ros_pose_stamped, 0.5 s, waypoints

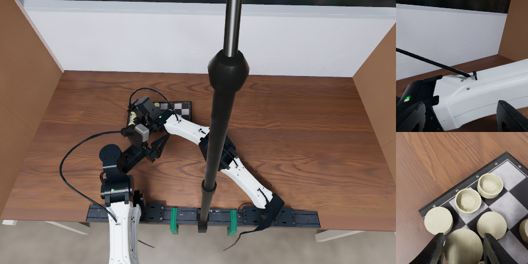R 400 303 93, 44 61 -66, 81 -58 0, 29. L 203 156 320, 77 -63 -1, -63 -77 9, 58. Camera -196 21 996, 51 1 -86, 3 -100 1
right_pose: {position: {x: 0.3999, y: 0.3031, z: 0.0928}, orientation: {x: -0.810, y: -0.414, z: -0.368, w: 0.191}}
right_gripper: {position: 0.0288}
left_pose: {position: {x: 0.2026, y: 0.1559, z: 0.3196}, orientation: {x: 0.680, y: -0.208, z: 0.650, w: 0.268}}
left_gripper: {position: 0.0578}

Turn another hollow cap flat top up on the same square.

right_pose: {position: {x: 0.3973, y: 0.3037, z: 0.0787}, orientation: {x: -0.812, y: -0.417, z: -0.360, w: 0.191}}
right_gripper: {position: 0.0240}
left_pose: {position: {x: 0.2026, y: 0.1560, z: 0.3196}, orientation: {x: 0.680, y: -0.208, z: 0.650, w: 0.267}}
left_gripper: {position: 0.0576}
